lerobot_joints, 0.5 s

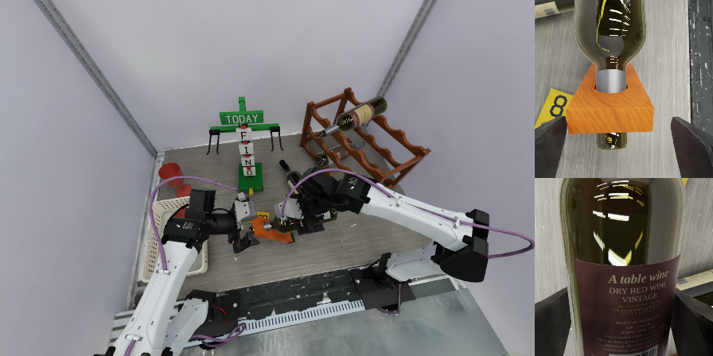R joints 48 85 77 -57 -15 -46, 207 -45 175, 8 48 -87, 99 9 14, 74. L joints -18 62 55 -48 56 50, 189 114 208, 4 -89 -46, -100 -6 2, 84. Camera -27 107 824, 53 -8 -84, -17 -99 -1
{"right_j1.pos": 48.3, "right_j2.pos": 85.4, "right_j3.pos": 77.5, "right_j4.pos": -56.8, "right_j5.pos": -14.9, "right_j6.pos": -45.8, "right_grip.pos": 84, "left_j1.pos": -17.7, "left_j2.pos": 62.4, "left_j3.pos": 54.7, "left_j4.pos": -48.3, "left_j5.pos": 56.5, "left_j6.pos": 50.3, "left_grip.pos": 96}

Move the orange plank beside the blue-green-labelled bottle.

{"right_j1.pos": 48.3, "right_j2.pos": 85.4, "right_j3.pos": 77.5, "right_j4.pos": -56.8, "right_j5.pos": -14.9, "right_j6.pos": -45.8, "right_grip.pos": 66, "left_j1.pos": -21.3, "left_j2.pos": 61.5, "left_j3.pos": 50.1, "left_j4.pos": -38.3, "left_j5.pos": 52.0, "left_j6.pos": 43.2, "left_grip.pos": 96}
